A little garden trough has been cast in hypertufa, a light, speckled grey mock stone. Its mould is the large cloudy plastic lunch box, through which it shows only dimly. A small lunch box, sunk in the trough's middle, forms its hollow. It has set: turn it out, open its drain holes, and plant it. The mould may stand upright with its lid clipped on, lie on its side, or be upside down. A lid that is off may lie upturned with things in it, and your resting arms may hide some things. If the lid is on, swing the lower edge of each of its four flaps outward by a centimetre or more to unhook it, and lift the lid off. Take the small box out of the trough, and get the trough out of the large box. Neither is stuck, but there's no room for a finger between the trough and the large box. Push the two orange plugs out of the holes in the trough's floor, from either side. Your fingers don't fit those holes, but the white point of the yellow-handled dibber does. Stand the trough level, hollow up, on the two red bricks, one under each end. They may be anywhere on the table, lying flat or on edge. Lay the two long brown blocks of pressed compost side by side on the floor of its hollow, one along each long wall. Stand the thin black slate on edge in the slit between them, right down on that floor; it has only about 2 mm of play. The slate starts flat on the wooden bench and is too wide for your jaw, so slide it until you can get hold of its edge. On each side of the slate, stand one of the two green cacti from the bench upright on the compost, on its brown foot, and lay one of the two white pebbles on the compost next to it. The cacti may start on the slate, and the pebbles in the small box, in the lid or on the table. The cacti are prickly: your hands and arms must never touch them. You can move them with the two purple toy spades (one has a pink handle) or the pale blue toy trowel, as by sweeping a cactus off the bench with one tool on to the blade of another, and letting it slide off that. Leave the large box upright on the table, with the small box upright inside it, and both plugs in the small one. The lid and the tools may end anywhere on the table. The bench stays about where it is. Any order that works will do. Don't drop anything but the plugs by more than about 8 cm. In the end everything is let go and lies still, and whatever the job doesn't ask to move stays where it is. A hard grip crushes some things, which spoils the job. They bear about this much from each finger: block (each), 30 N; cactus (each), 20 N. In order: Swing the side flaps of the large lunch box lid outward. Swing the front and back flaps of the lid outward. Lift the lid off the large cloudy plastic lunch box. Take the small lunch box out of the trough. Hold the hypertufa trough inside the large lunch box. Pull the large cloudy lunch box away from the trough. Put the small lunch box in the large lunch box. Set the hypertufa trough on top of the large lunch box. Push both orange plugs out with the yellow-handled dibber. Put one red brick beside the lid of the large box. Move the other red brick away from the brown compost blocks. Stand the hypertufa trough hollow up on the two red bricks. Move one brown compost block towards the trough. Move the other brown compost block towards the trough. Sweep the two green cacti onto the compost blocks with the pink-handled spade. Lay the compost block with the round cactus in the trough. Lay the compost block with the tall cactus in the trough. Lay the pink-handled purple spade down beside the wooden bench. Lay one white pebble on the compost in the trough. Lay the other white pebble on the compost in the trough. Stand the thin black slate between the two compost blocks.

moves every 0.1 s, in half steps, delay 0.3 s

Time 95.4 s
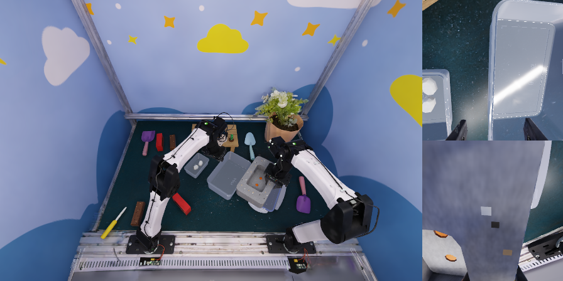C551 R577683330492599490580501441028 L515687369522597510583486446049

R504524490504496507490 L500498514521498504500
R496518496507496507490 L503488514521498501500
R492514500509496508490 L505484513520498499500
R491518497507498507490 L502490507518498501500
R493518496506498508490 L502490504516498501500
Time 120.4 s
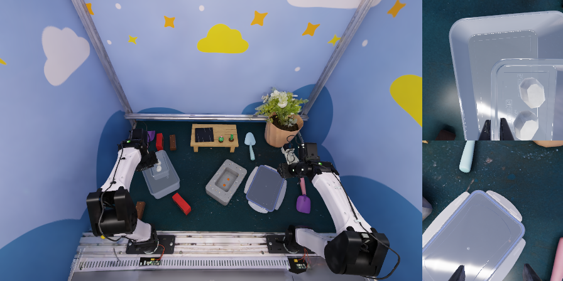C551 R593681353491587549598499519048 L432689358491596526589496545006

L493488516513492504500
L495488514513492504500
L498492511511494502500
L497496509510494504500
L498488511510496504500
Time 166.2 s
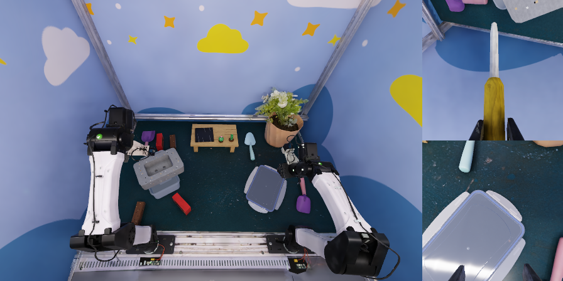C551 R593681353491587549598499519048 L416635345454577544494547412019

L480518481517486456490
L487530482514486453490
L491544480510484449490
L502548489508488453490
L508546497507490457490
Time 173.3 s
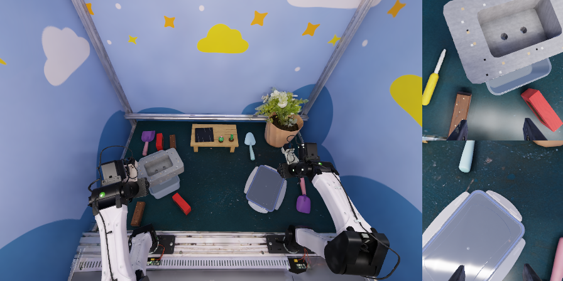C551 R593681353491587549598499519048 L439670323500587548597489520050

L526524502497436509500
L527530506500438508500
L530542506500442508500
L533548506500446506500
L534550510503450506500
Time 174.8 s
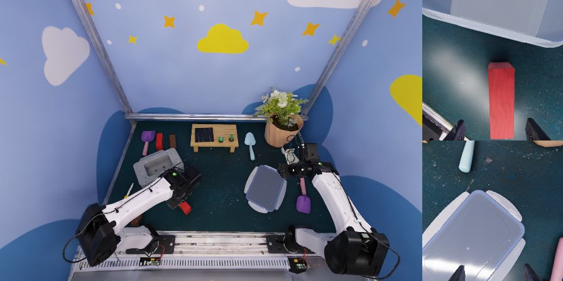C551 R593681353491587549598499519048 L470697321483597517570500571053

L503512506506496505500
L502512507506496505500
L500512506507496507500
L499506507507496507500
L495502506506498508500
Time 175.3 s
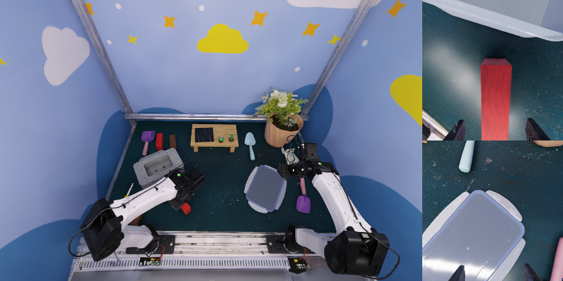C551 R593681353491587549598499519048 L473701321484598515568500573053

L493498507507498507500
L492496506507498507500
L490496507506500508500
L489496506506500508500
L489496506506500508500
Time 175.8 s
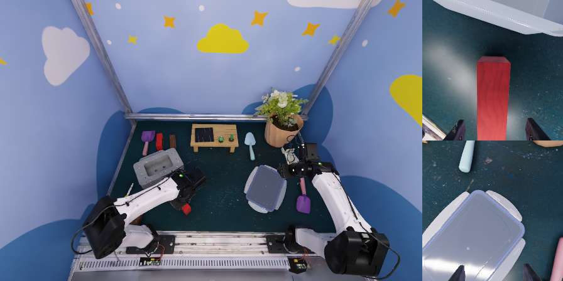C551 R593681353491587549598499519048 L474702321484598515567499574053

L490496505506500508500
L492496503504500507500
L493498502
L494498500
hold
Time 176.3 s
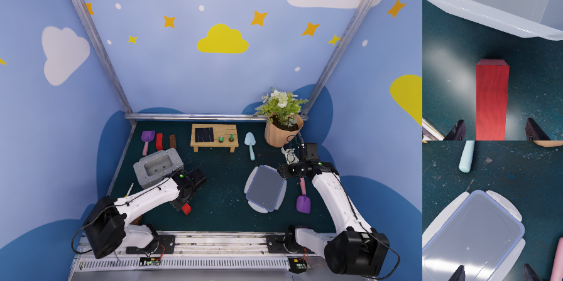C551 R593681353491587549598499519048 L473702322482597518567499574053

hold
hold
hold
hold
L501516501500502497500
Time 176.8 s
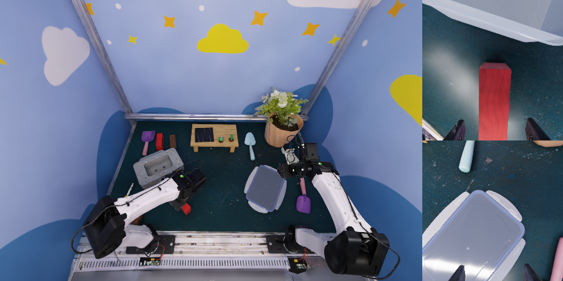C551 R593681353491587549598499519048 L472702322480596518567500574053

L500530500500504497500
L500532500
L503532503
L507528507501506496500
L509528505501506496500
L507524504501504496500
L507520507
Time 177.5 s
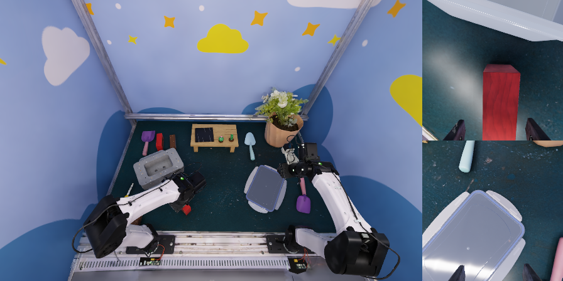C551 R593681353491587549598499519048 L471706321480596517568501573053

L506520505
L504522504
L506522503
L506516503
L506510505
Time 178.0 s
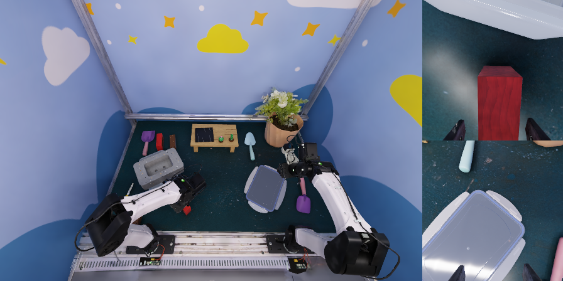C551 R593681353491587549598499519048 L471710321480596518568501573053

L504506504
L503506503
L504506501500502497494
L503506500500502497494
L503504500500502497488
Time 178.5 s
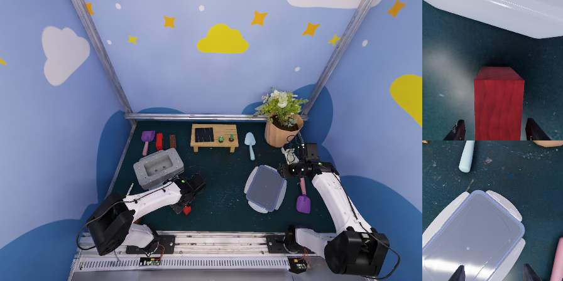C551 R593681353491587549598499519048 L472711321480596518569500573053

L503502500499502499488
L503500500499502499488
L503500500499500499488
L501500499499500499488
L501500499499500499489
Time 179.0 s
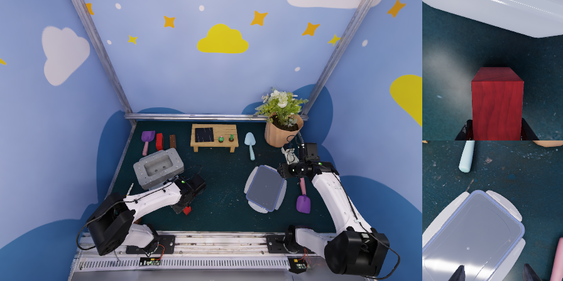C551 R593681353491587549598499519048 L472712322481596519570499572033

L501500499499500499494
L501500499500500500494
L501500499500500500494
L501500499500500500504
hold
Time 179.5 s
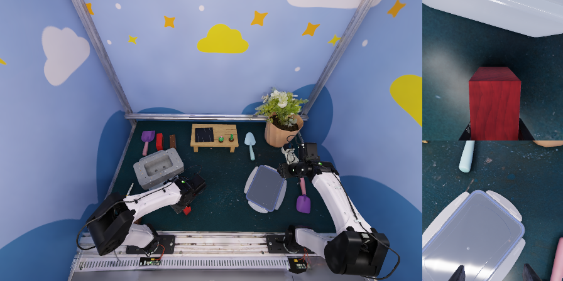C551 R593681353491587549598499519048 L472712322481596519570499572032

hold
L508474500
L517448502
L544442509500514500500
L568446515503526500500
L554468510501526501500
L557480510500528503500
L563480515502530504500
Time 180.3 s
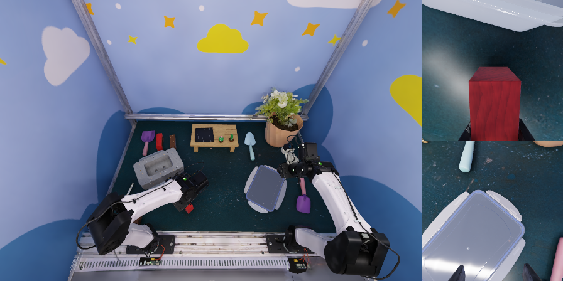C551 R593681353491587549598499519048 L479705323484597520573498568032

L571480518503530503500
L581480522506532500500
L581482522506534500500
L577484520506532500500
L583486520507532498500
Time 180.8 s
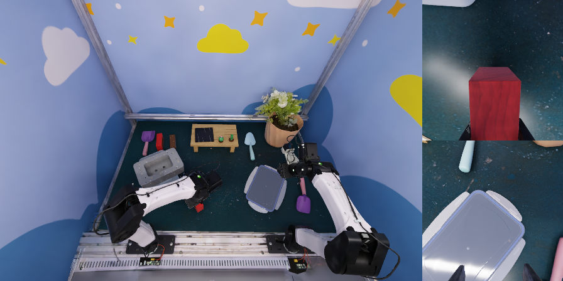C551 R593681353491587549598499519048 L491704324487597520584500553032

L587488521506534497500
L583488523506532497500
L587492524506534497500
L590494524507536496500
L586494520507534496500
